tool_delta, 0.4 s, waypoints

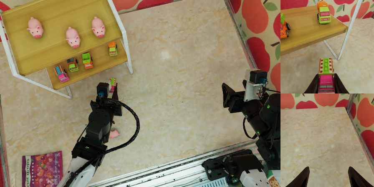R 318 587 138, -10 57 81, 99 -1 13, 70. L -103 635 134, 11 42 90, 99 -2 -11, 27. Camera 769, 0 98 19, 100 0 0

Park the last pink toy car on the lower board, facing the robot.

R500500500500500500499 L566492484551513481496
